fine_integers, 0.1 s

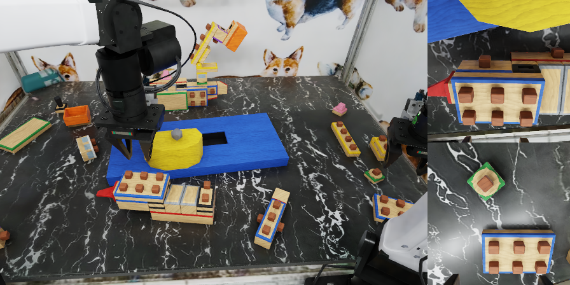R 197 -435 106, 7 -1 -100, -38 -92 -1, 55. L 217 84 149, -3 0 -100, -14 -99 0, 33. Camera -158 -35 505, 74 -4 -67, -6 -100 0
19667,-43455,10553,-30789,6138,-1139,5549,21732,8384,14870,-31309,2186,507,3264

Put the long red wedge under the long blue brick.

18120,-43448,9581,-30726,6005,-87,5656,21724,8392,14858,-31305,2185,513,3384
